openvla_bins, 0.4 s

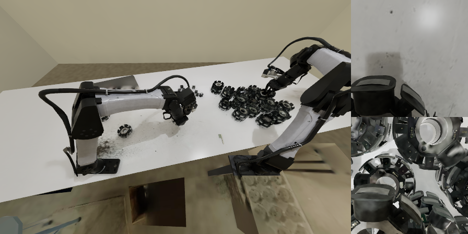R 589 -161 630, -4 40 92, 93 -31 18, 34. L 33 25 584, 25 40 88, 52 71 -47, 35. Camera 573, -1 -54 -84

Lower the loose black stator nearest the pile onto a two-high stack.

128 130 134 126 127 130 0 130 137 141 128 127 130 0
